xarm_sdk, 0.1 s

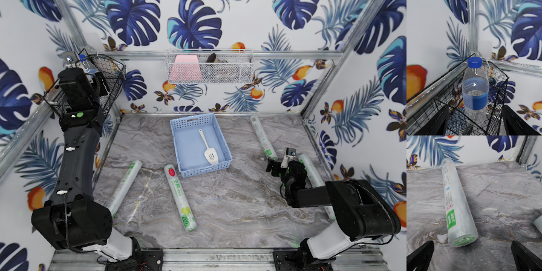R 396 -309 62, 91 -11 -40, -13 -99 -4, 94. L 489 458 452, 89 44 -6, 44 -90 -1, 66. Camera -56 61 808, 63 0 -78, 0 -100 0
right.set_servo_cartesian([396.4, -308.6, 62.1, -174.3, -66.2, -12.9])
right.set_gripper_position(850)
left.set_servo_cartesian([488.9, 457.8, 452.3, -167.0, -86.6, 13.4])
left.set_gripper_position(590)

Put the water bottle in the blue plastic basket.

right.set_servo_cartesian([396.5, -308.6, 62.2, -174.3, -66.3, -12.9])
left.set_servo_cartesian([485.7, 454.7, 463.4, -177.1, -88.2, 22.9])
left.set_gripper_position(599)
